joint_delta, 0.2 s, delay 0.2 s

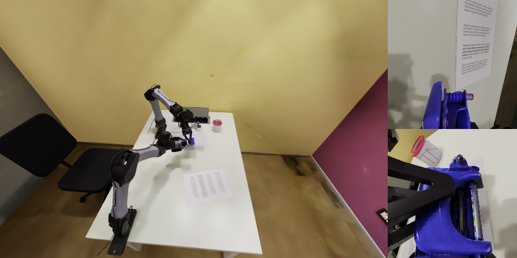R joints 71 118 80 10 22 61, 248 135 143, 62 65 -45, 22 -69 -69, 53. L joints -31 80 55 -22 20 -59, 299 150 161, 37 -61 -70, 20 -68 70, 33. Camera 384 -560 898, -6 75 -66, 100 8 0

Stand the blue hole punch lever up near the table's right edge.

R500501498502500500469 L500500500501500500529
